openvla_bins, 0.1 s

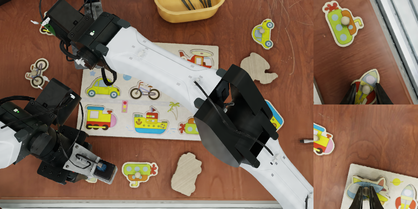R -121 -120 890, -9 -14 99, 99 -15 7, 11. L -144 128 829, 38 43 82, -39 88 -28, 31. Camera 850, 1 -30 -96

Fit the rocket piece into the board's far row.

128 128 128 128 128 128 0 128 128 128 128 128 128 82
